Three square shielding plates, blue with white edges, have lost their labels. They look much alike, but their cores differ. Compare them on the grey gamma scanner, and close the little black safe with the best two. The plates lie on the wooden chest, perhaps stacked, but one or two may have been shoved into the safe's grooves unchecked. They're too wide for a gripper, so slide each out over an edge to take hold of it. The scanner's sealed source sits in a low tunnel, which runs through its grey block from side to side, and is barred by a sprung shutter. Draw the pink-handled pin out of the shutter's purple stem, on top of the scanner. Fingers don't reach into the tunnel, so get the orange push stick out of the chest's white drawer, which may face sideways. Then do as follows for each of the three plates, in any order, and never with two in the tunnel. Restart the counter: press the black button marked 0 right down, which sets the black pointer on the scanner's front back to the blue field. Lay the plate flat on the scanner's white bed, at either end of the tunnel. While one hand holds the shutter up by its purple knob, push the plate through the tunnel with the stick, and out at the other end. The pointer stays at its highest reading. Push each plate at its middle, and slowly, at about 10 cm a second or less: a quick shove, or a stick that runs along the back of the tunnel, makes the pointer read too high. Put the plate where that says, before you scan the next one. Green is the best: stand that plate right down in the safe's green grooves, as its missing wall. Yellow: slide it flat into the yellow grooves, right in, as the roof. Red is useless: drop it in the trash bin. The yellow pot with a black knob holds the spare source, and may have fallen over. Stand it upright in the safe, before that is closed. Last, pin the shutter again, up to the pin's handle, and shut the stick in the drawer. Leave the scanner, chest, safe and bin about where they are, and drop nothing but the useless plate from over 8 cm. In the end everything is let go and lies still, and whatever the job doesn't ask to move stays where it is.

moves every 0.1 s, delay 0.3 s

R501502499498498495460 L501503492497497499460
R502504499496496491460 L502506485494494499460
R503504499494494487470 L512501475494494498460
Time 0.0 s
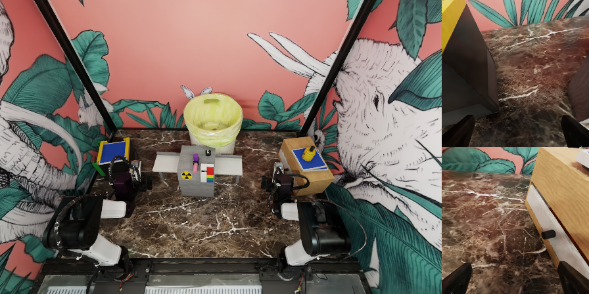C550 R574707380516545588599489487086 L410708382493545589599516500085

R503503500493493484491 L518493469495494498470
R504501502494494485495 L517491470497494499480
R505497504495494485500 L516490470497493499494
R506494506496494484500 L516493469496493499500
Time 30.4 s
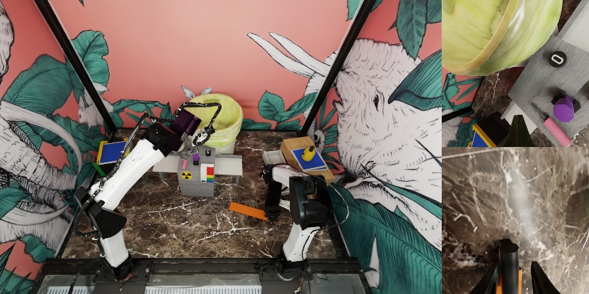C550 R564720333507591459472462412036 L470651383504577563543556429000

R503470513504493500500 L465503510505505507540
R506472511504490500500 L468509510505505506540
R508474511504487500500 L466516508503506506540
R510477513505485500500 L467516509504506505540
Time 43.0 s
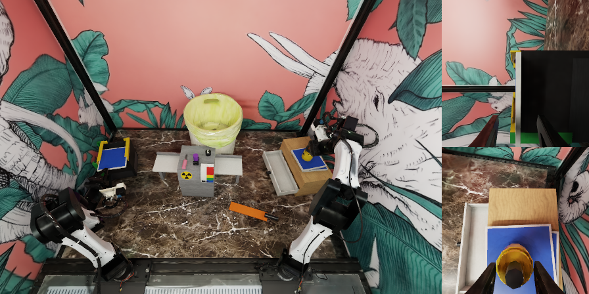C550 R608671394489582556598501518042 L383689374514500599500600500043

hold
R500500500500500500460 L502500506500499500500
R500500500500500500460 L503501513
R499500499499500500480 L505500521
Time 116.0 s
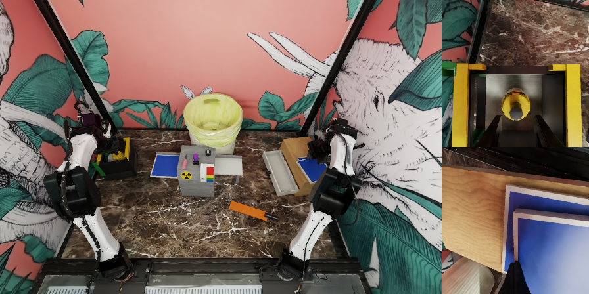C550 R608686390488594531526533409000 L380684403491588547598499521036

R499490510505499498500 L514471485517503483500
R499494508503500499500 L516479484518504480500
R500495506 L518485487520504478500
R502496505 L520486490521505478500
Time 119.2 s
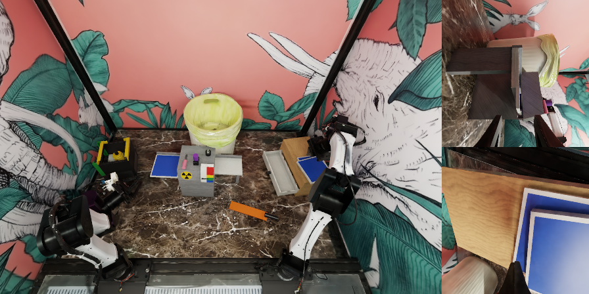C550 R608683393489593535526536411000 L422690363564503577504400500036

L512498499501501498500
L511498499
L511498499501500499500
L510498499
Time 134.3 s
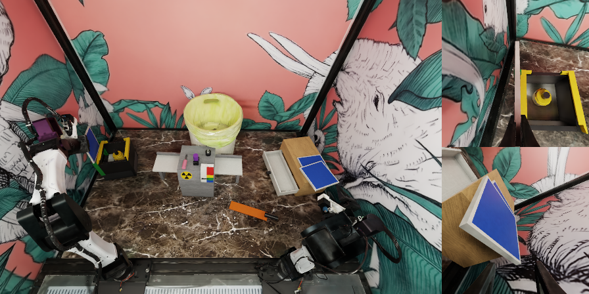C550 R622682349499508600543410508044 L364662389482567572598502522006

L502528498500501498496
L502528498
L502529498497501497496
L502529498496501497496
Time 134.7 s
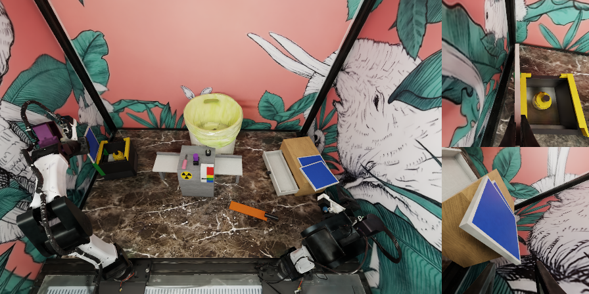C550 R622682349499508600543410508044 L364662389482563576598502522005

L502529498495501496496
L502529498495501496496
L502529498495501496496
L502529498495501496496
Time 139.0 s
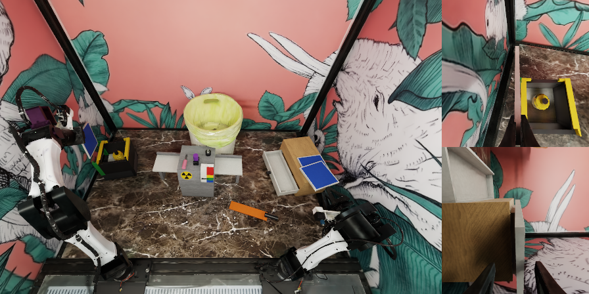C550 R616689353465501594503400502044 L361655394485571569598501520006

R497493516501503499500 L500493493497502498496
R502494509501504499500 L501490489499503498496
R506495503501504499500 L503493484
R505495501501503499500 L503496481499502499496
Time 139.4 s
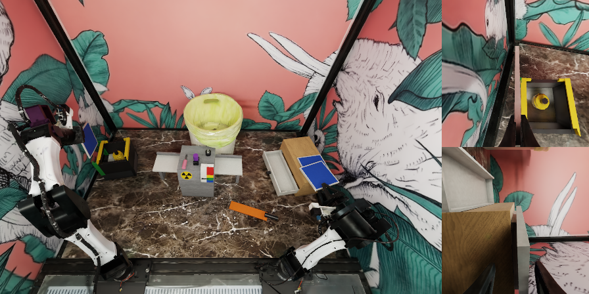C550 R613689358463501593503400503044 L361655394486572568598500520006

R504496500 L506500484
R503496500 L509503486
R503497500 L509504489
R502497500 L507500493
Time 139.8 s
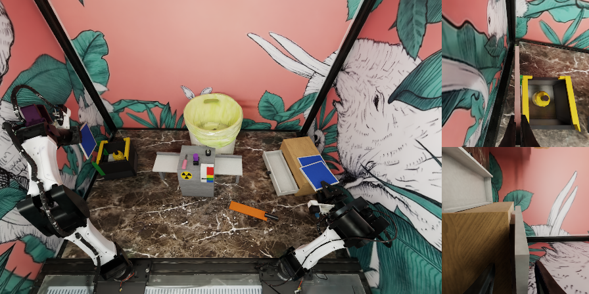C550 R614688359464501593503400502044 L360656392487574566598499520006

R502498500 L505494495504501502496
R501498499 L507491497504501502496
L508490498504501502496
L508491497504501502496
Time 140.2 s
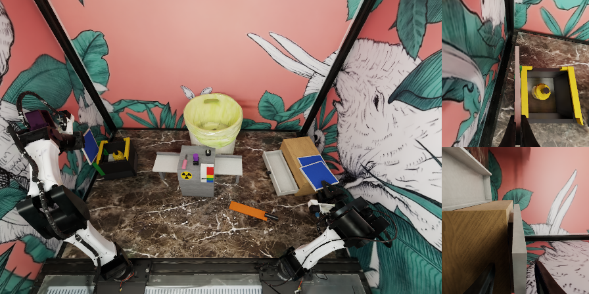C550 R614688359465501594503400502044 L361661390489576564598498519006

L510491497503501502496
L513490497503501502496
L513490498
L510490496
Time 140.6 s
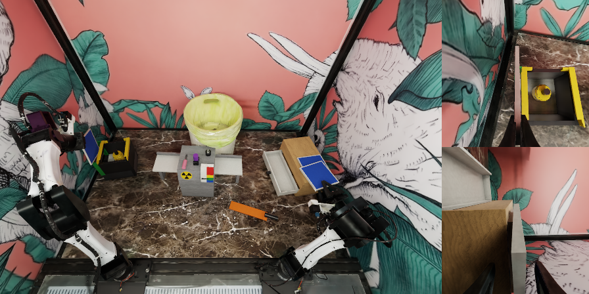C550 R614688359465501594503400502044 L362661391489575565598499519006

L507488495503499501496
L506488495503500500496
L506488495503500500496
L506488495503500500496
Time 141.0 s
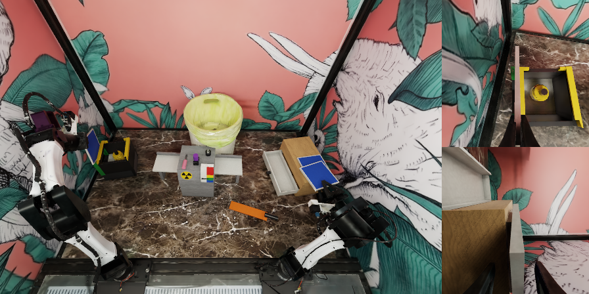C550 R614687359465501594503400502044 L364662391489576565598499518006

L506488495503500500496
L506490495
L505493497
L504498500
L503502501
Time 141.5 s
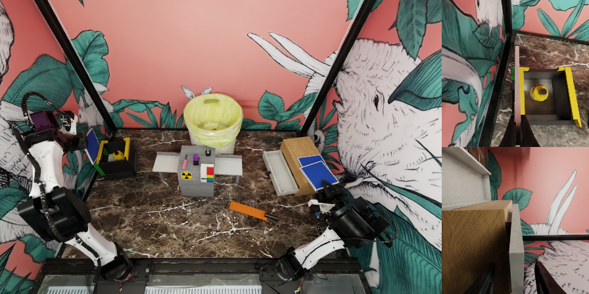C550 R614687359465501594503400502044 L364659390487574566598500519006

L503503502
L503503502
L503502501
L503502501
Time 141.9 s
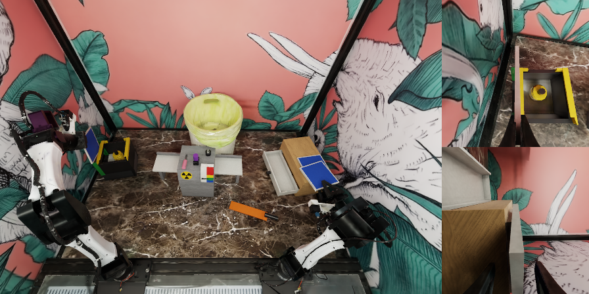C550 R614687359465501594503400502044 L364658390487574566598500519006

L503502501
L503502501
L502502501
L502502501
L502502501
L502502501
L502502501
L502501501
L502501501
L502501501
L502501501
L502502502
L503502503
L503502506
L504503508501501499496
L503504511
L503505513
L502506515502501500496
L502505515
L502505514
L502505515
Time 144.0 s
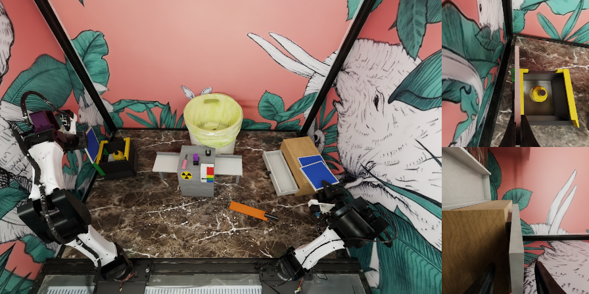C550 R614687359465501594503400502044 L364660391487573567598500519005

L502504513
L502503511
L503501508
L503501507
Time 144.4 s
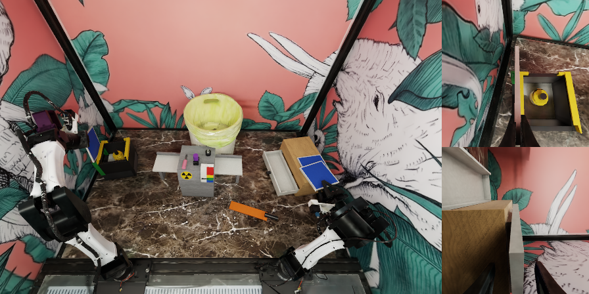C550 R614687359465501594503400502044 L364661393487573567598500519005

L503501508
L503501508
L503501507
L503500507
L502500507
L501500506502502499496
L499500504503502499496
L496499503503502500496
L495499502503502500496
L494499502504502500496
L493499503506502500496
L495500503506501501496
L497500504507501502496
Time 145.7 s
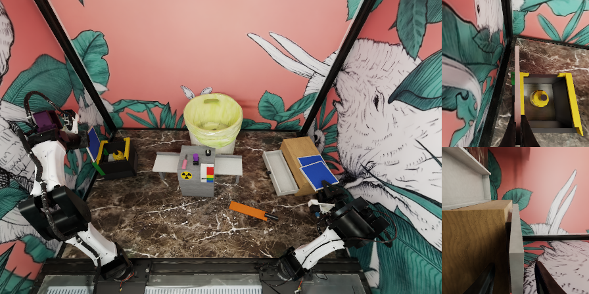C550 R614687359465501594503400502044 L364661393487573567598499519005

L498498502505501502496
L499494499504500502496
L499494499503500501496
L499494499503500501496
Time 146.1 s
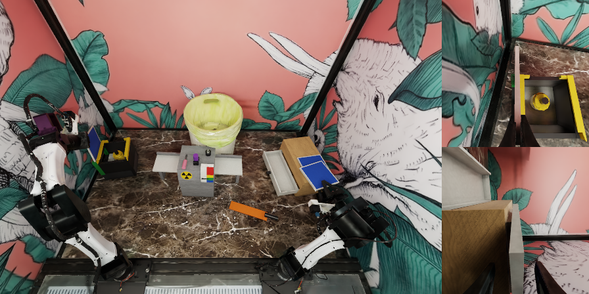C550 R614687359465501594503400502044 L363663395488570570598499518005

L499494499
L499494499
L499494499
L498494499
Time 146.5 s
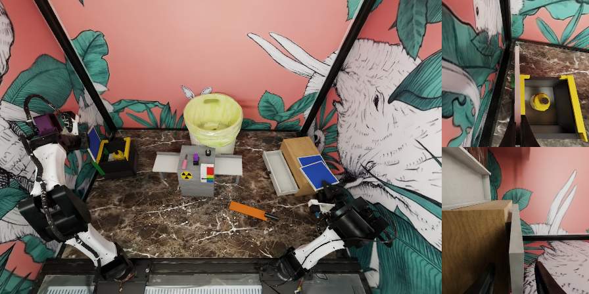C550 R614687359465501594503400502044 L363663395488570570598499518005

L499495499
L499495499
L499495499
L499495500
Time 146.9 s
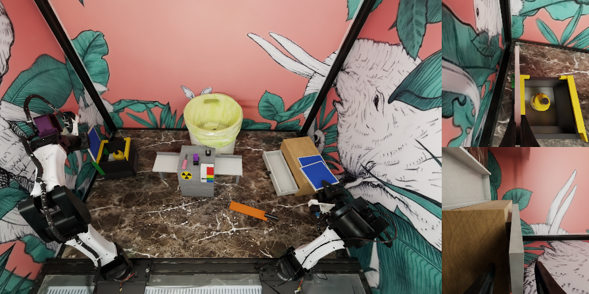C550 R614687359465501594503400502044 L363663395488569571598499518005

L499495500
L499495500
L499495500
L499495500
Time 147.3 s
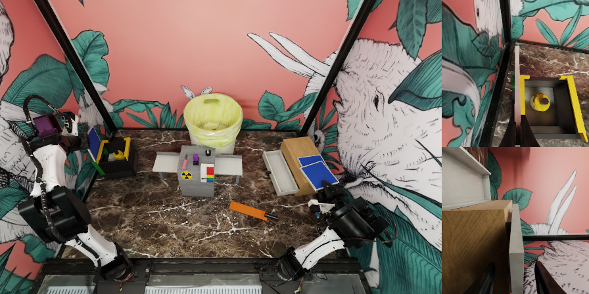C550 R614687359465501594503400502044 L363663394488569571598498518005

L499495500
L499495500
L499496500
L500496500
L500496500
L499496500
L499496500
L499497500
L499498500
L499498500
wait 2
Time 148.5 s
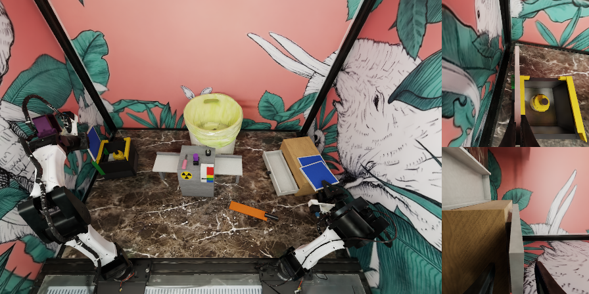C550 R614687359465501594503400502044 L363662394488568572598498518005

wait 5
L499499501501500501496
L498498503503500502496
L498500502505500503496
L498503500507500503496
L498506499507500503496
L497508499507500502496
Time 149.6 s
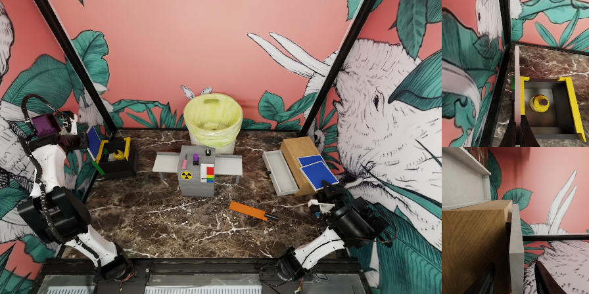C550 R614687359465501594503400502044 L363661395488568573598499517006

L497509500505500502496
L497511500505499501496
L497512500505499502496
L496512500505499501496
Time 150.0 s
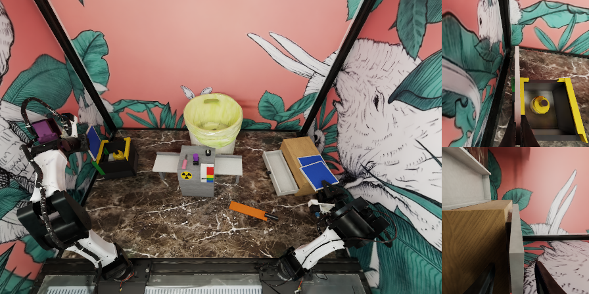C550 R614687359465501594503400502044 L363662393487562577599500517005

L496513500504499501496
L496514499504499500496
L496516499504499500496
L496517499503499500496
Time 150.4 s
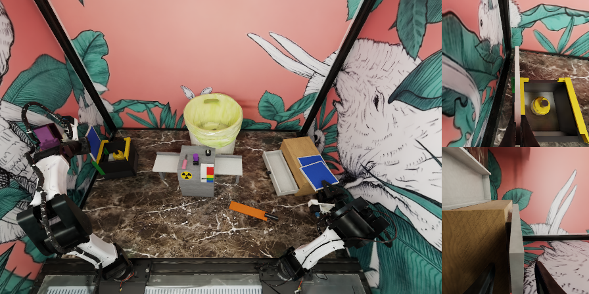C550 R614687359465501594503400502044 L364663392486559580599501517006

L497518499503498500496
L497520498
L497519499
L496520499
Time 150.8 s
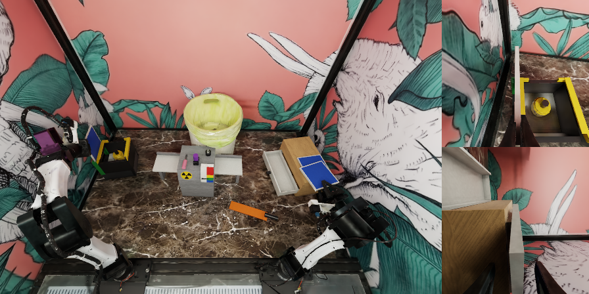C550 R614687359465501594503400502044 L364664391486555582599501516005

L496523499500498499496
L496525499
L496527499
L496529500498498498496
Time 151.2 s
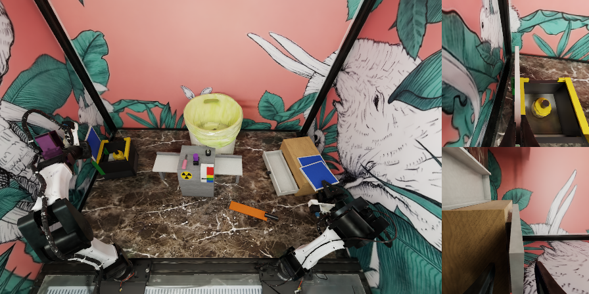C550 R614687359465501594503400502044 L364664390485553584599501516006

L496530499497498498496
L496532499497498498496
L496534499496498498496
L496535499496497498496
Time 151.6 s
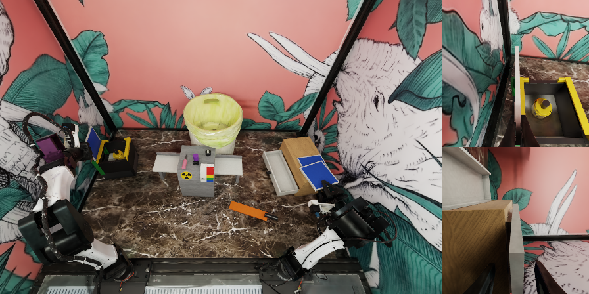C550 R614687359465501594503400502044 L364666390485550585599502516006

L496535498496497497496
L496537498495497497496
L496537498495497497496
L496538498495497497496
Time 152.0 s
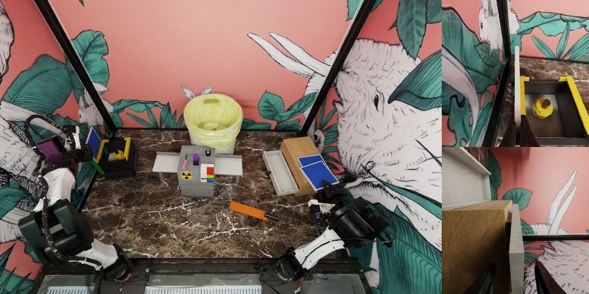C550 R614687359465501594503400502044 L364667390486549586599502515006

L496539498495497497496
L497539498495497496496
L497540498494496496496
L497541498494496496496
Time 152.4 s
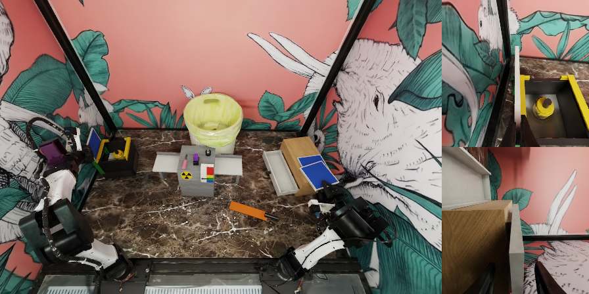C550 R614687359465501594503400502044 L364669390486548587599503515006

L497542497494497496496
L497544497493497496496
L497545497493497496496
L497545497493497496496
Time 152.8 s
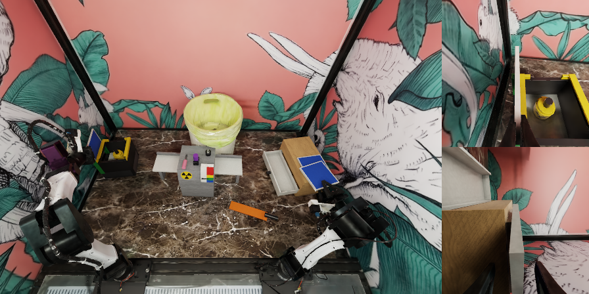C550 R614687359465501594503400502044 L364671390485546588599503515006

L497547497492496495496
L497549496492496495496
L498552496491496495496
L497552495490496494496
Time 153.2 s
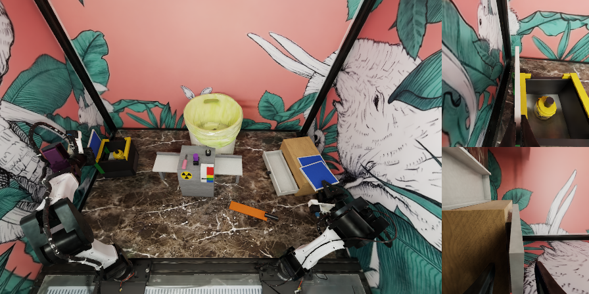C550 R614687359465501594503400502044 L364672390485544588599503515006

L500500500500500500496
hold
hold
L500502500
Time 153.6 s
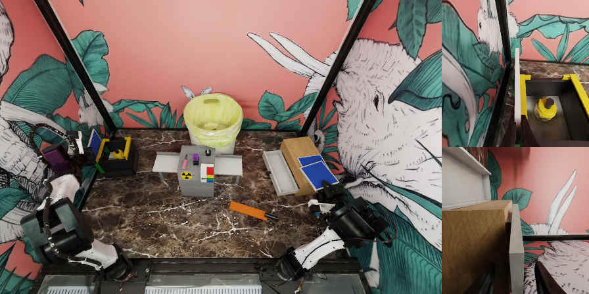C550 R614687359465501594503400502044 L364672390485542589599504514006

L500503500
L500504500498500499496
L499504501497501498496
L499505501496501498496
L498507502494501497496
L497510502493501496496
L496513503492501495496
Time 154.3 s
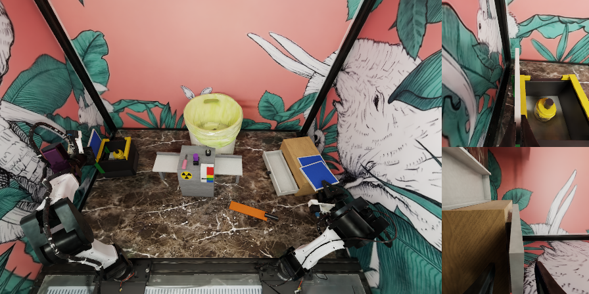C550 R614687359465501594503400502044 L364670391486543589599504513006

L496518503491502495496
L495519503491502495496
L495520504491502496496
L496521503493501497496
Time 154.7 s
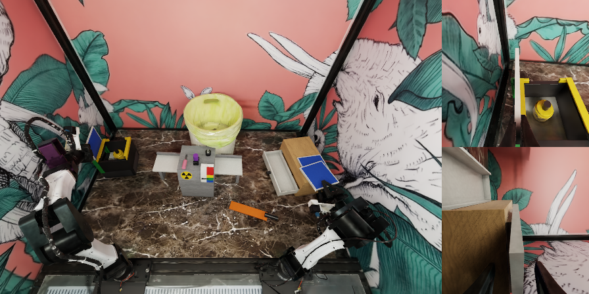C550 R614687359465501594503400502044 L364667391488546588599502512006

L497522502494501497496
L497523501495501498496
L497523501495501498496
L497523501495500498496
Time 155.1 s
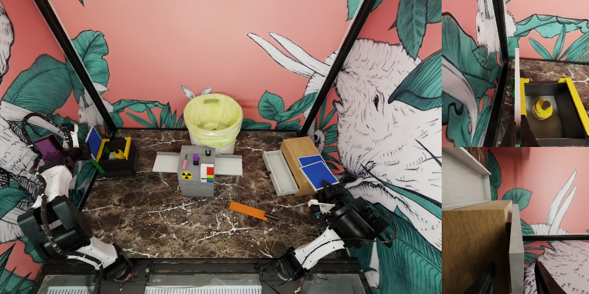C550 R614687359465501594503400502044 L363666392490549587599501511006

L497523501495500498496
L498522501495500498496
L498520501495500498496
L499517500496499498496
